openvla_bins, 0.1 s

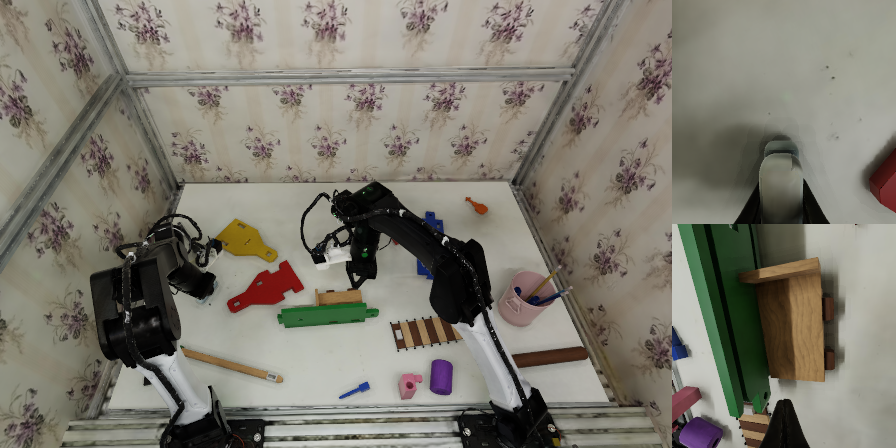R 49 145 894, -13 83 54, 1 -55 84, 0. L -343 173 969, 11 44 89, 92 31 -26, 22. Camera 875, 0 -64 -77

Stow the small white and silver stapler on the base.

128 128 128 128 128 128 1 128 124 124 128 128 128 28
